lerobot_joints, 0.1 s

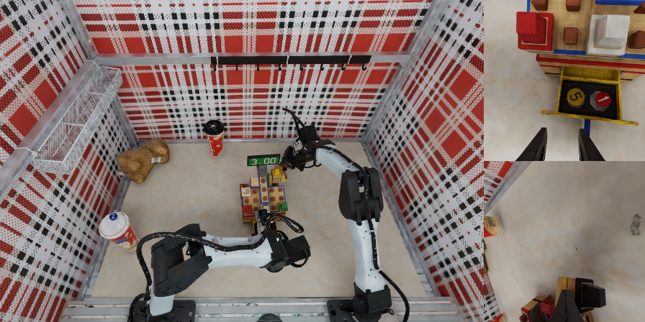R joints 11 138 115 -37 -26 38, 550 -117 73, 35 52 -78, -22 -76 -61, 0. L joints -73 109 72 -48 -43 -78, 216 -3 89, 67 13 -73, 15 -99 -4, 30. Camera -122 57 899, 64 0 -77, -1 -100 -1
{"right_j1.pos": 11.1, "right_j2.pos": 138.0, "right_j3.pos": 114.8, "right_j4.pos": -37.2, "right_j5.pos": -26.2, "right_j6.pos": 38.2, "right_grip.pos": 0, "left_j1.pos": -72.5, "left_j2.pos": 108.9, "left_j3.pos": 72.4, "left_j4.pos": -48.2, "left_j5.pos": -43.3, "left_j6.pos": -78.5, "left_grip.pos": 33}

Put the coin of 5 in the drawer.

{"right_j1.pos": 11.1, "right_j2.pos": 138.0, "right_j3.pos": 114.8, "right_j4.pos": -37.2, "right_j5.pos": -26.2, "right_j6.pos": 38.2, "right_grip.pos": 0, "left_j1.pos": -72.9, "left_j2.pos": 106.5, "left_j3.pos": 73.3, "left_j4.pos": -49.8, "left_j5.pos": -44.6, "left_j6.pos": -79.7, "left_grip.pos": 32}
